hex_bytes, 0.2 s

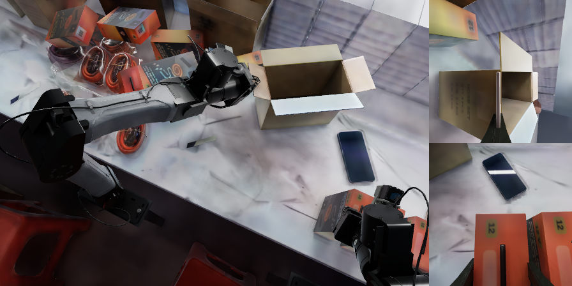R 325 644 69, 27 78 56, 90 0 -43, 51. L 108 610 408, 74 47 49, 50 -86 8, 2. Camera 805, 0 93 36, 100 0 0

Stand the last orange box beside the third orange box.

800800800800800800E37800800800807801811FFF
